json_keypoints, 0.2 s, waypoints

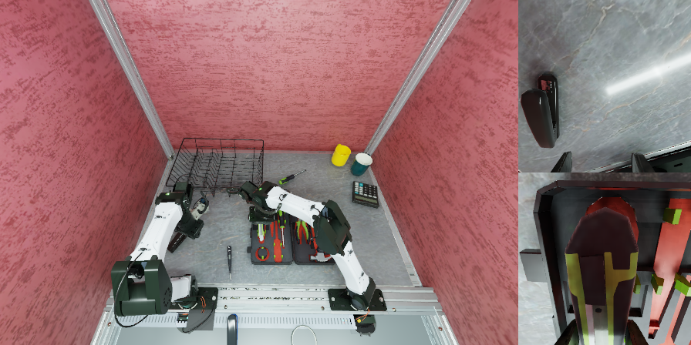R 281 47 52, 2 3 -100, 1 -100 -3, 34. L 207 313 115, 1 0 -100, -42 -91 -1, 43. Camera -113 58 898, 62 0 -78, 1 -100 1
{"right": {"points": [278.7, 43.0, 171.9, 280.7, 74.1, 52.9, 281.5, 19.9, 51.1]}, "left": {"points": [205.6, 313.3, 234.6, 193.6, 284.8, 114.5, 220.3, 341.8, 114.8]}}

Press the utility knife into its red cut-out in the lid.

{"right": {"points": [278.8, 41.4, 170.8, 281.5, 55.1, 51.2, 281.5, 35.1, 50.6]}, "left": {"points": [205.7, 313.0, 234.7, 193.9, 285.1, 114.4, 220.2, 342.4, 115.0]}}
